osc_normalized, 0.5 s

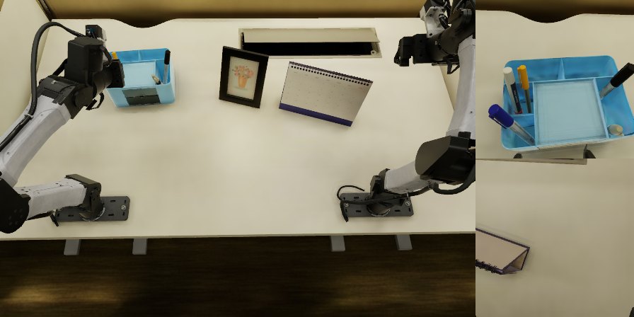R 277 -444 299, 46 -1 -89, 2 -100 2, 92. L 319 320 223, 80 -4 -59, -1 -100 6, 36. Camera -303 12 972, 42 -2 -91, -2 -100 1

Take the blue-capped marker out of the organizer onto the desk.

[0.000, 0.000, 0.000, 0.000, 0.000, 0.000, -1.00, 0.079, 0.317, -0.250, -0.283, -0.271, -0.210, 0.23]
